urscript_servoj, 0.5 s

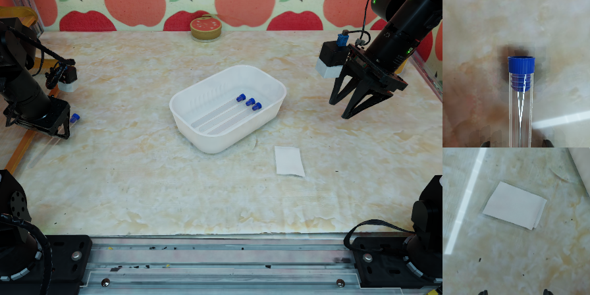R joints 3 91 66 -74 -27 -107, 236 -214 125, -14 44 -88, 95 30 0, 38. L joints 9 88 39 -27 0 28, 272 350 21, 26 4 -96, -29 -95 -12, 36. Camera -198 2 483, 68 0 -74, 0 -100 0
servoj([0.0561, 1.5932, 1.1574, -1.2831, -0.4708, -1.8660]) # right
rq_move(154) # right
servoj([0.1651, 1.5333, 0.6833, -0.4684, 0.0042, 0.4825]) # left
rq_move(159) # left

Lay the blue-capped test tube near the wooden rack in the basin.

rq_move(153) # right
servoj([0.1666, 1.5559, 0.6742, -0.4371, 0.0122, 0.4863]) # left
rq_move(158) # left
